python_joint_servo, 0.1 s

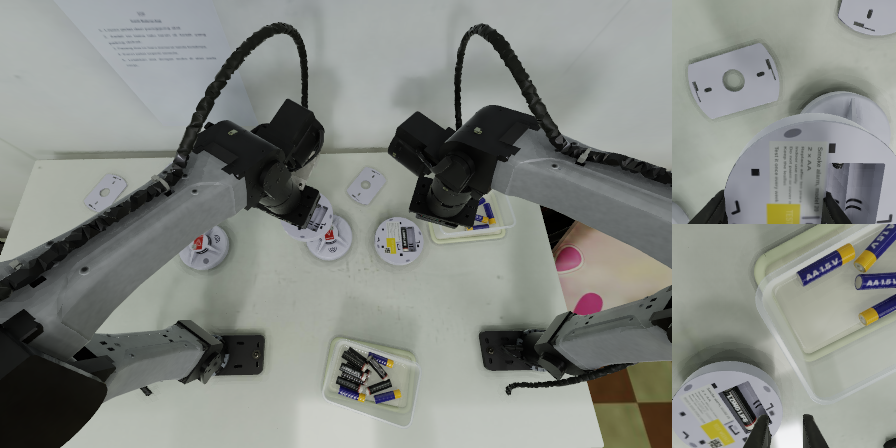R joints 43 101 80 -73 9 64, 239 -119 103, 6 -15 -99, -35 -93 12, 20. L joints -33 87 67 -58 -1 -8, 256 145 110, 17 -9 -98, -43 -90 1, 54. Camera 43 73 624, 33 -1 -94, -2 -100 0
right.servo_j([0.754, 1.759, 1.399, -1.274, 0.151, 1.121])
right.gripper.move(0.020)
left.servo_j([-0.580, 1.523, 1.163, -1.017, -0.018, -0.138])
left.gripper.move(0.054)

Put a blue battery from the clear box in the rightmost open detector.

right.servo_j([0.688, 1.749, 1.407, -1.332, 0.151, 1.311])
right.gripper.move(0.021)
left.servo_j([-0.734, 1.465, 1.130, -1.042, -0.081, -0.406])
left.gripper.move(0.044)
